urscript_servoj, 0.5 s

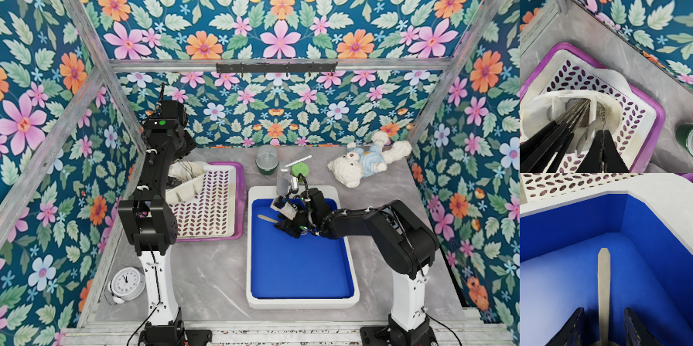R joints 31 115 56 16 -27 -23, 368 1 21, 32 71 -62, 91 -42 -1, 37. L joints 1 127 133 -66 -8 -33, 538 334 206, 49 15 -86, 54 -83 16, 2. Camera -109 70 892, 63 0 -78, -1 -100 -1
servoj([0.5377, 2.0033, 0.9845, 0.2733, -0.4701, -0.3952]) # right
rq_move(153) # right
servoj([0.0134, 2.2144, 2.3215, -1.1500, -0.1439, -0.5720]) # left
rq_move(249) # left

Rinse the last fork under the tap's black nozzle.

servoj([0.5388, 2.0102, 0.9841, 0.2743, -0.4727, -0.3970]) # right
rq_move(152) # right
servoj([0.0135, 2.2254, 2.3020, -1.1259, -0.1240, -0.5535]) # left
rq_move(255) # left
